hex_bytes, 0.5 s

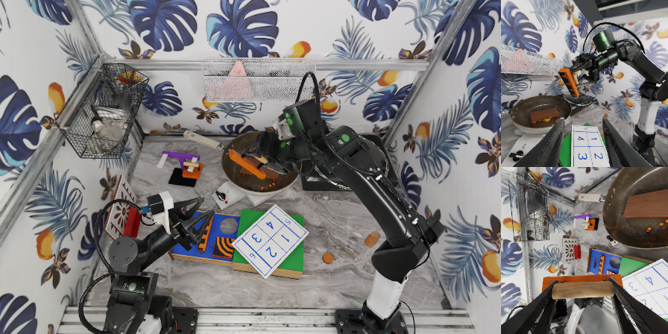R 22 534 462, -69 63 35, 68 73 3, 68. L -108 559 320, 77 -20 60, 55 -26 -79, 50. Camera 902, 1 78 62, 100 -1 0

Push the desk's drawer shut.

A609CFA215F29B96ACB5475B6A47178585A79A977D
